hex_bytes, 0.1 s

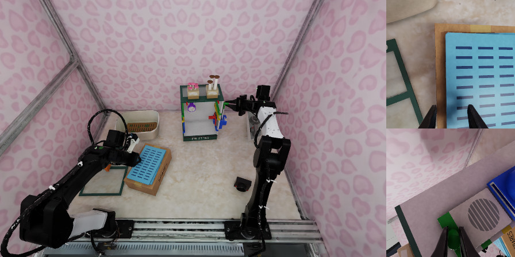R 189 617 694, -80 32 50, 3 86 -51, 14. L -283 754 431, 25 89 39, 94 -13 -31, 39. Camera 880, 0 77 64, 100 0 0

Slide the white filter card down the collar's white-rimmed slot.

7FD803804800800800FFF7E87FC82C800800800913
